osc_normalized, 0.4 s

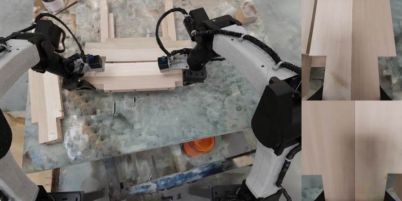R 391 -141 79, 1 18 -98, 100 2 1, 56. L 385 172 78, 2 -58 -82, -100 -2 -1, 56. Camera 56 6 723, 36 -4 -93, -4 -100 3

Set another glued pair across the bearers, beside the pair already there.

[0.001, -0.003, -0.001, 0.004, 0.000, 0.005, 0.06, 0.007, 0.003, -0.002, 0.000, 0.005, 0.001, 0.07]
